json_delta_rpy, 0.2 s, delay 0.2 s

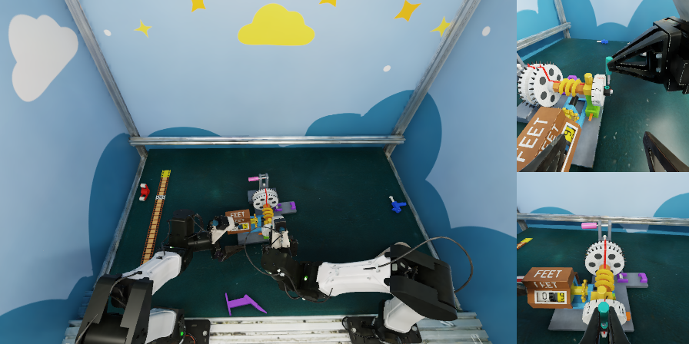R 263 10 152, 95 14 -27, 14 -99 -1, 9. L 252 123 132, 28 -91 -30, -96 -29 -3, 76. Camera -112 78 906, 63 -3 -78, -2 -100 2

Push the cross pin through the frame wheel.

{"right": {"grip": 0.00}, "left": {"position": {"x": -0.3, "y": -0.2, "z": 0.1}, "rotation": {"roll": -0.1, "pitch": 0.1, "yaw": 0.1}}}
